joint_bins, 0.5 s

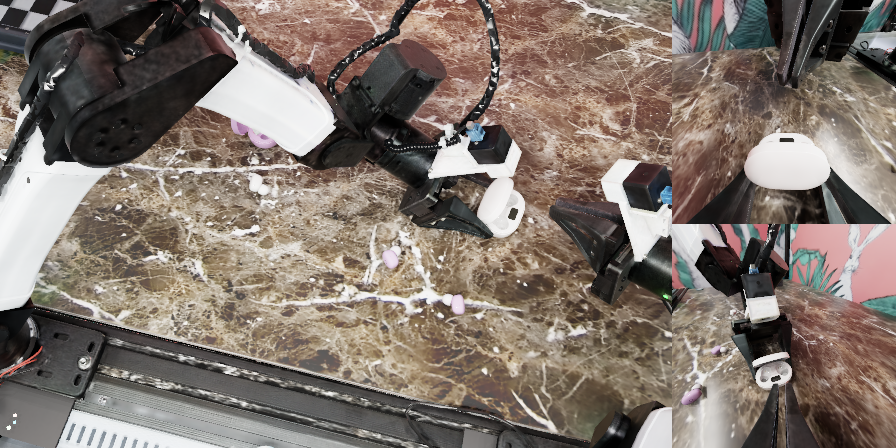R joints -22 85 19 2 -73 -62, 254 -230 70, 47 84 -27, 87 -49 -1, 5. L joints -45 133 74 21 46 30, 272 -161 12, -16 -89 -43, -98 17 0, 58. Camera -94 -70 700, 40 10 -91, 23 -97 0

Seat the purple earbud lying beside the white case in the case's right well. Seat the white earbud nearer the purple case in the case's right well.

128 130 130 124 127 123 124 128 128 127 130 128 127 251
